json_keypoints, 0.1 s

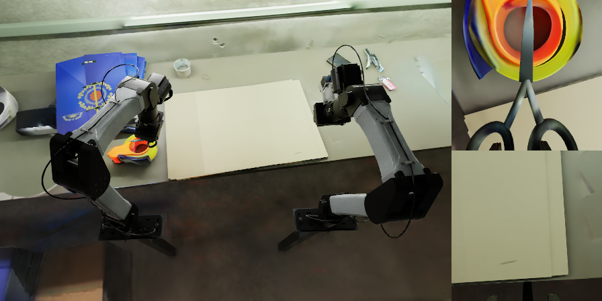R 282 -311 204, 39 2 -92, 5 -100 0, 34. L 267 251 152, 4 17 -99, 98 -18 1, 25. Camera -189 24 902, 46 -2 -89, -4 -100 0
{"right": {"points": [235.7, -313.5, 315.1, 280.6, -284.0, 204.4, 283.4, -338.2, 204.4]}, "left": {"points": [261.8, 231.4, 269.9, 288.6, 247.4, 151.9, 244.4, 255.5, 151.5]}}

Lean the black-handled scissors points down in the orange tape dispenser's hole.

{"right": {"points": [235.6, -313.4, 315.2, 280.6, -284.4, 204.5, 283.4, -337.7, 204.5]}, "left": {"points": [264.2, 245.8, 264.0, 280.9, 242.7, 143.6, 242.8, 251.8, 144.5]}}
